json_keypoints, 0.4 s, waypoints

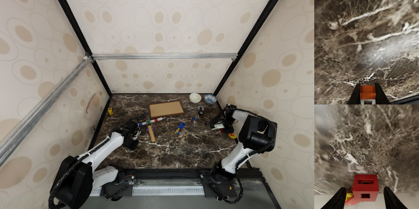R 306 -481 30, -2 -24 -97, 100 -9 0, 56. L 179 235 55, 6 -3 -100, -43 -90 0, 23. Camera -55 64 799, 63 -1 -77, -1 -100 0
{"right": {"points": [308.4, -451.9, 146.5, 267.8, -477.4, 30.1, 343.3, -484.0, 29.9]}, "left": {"points": [171.9, 239.1, 174.7, 169.4, 216.1, 55.0, 188.0, 254.7, 54.9]}}

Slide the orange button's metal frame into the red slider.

{"right": {"points": [309.4, -455.1, 136.0, 268.3, -481.8, 20.1, 344.1, -489.7, 20.1]}, "left": {"points": [172.9, 238.3, 173.8, 173.9, 226.1, 54.0, 182.6, 244.2, 53.9]}}
